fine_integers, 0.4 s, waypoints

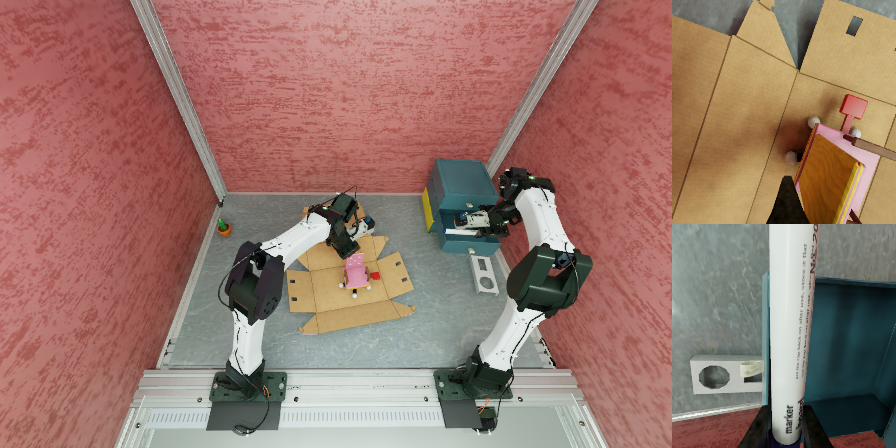R 398 -387 187, 20 8 -98, 98 0 20, 20. L 369 21 125, 19 -36 -91, -87 -49 1, 0. Camera -130 85 869, 64 -2 -77, -1 -100 2
39751,-38737,18742,21442,21593,2974,2006,36895,2146,12539,24825,-14493,5218,0

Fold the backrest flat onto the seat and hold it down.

35832,-34041,20880,21420,22221,4008,957,35303,1721,13511,25072,-13033,6654,0
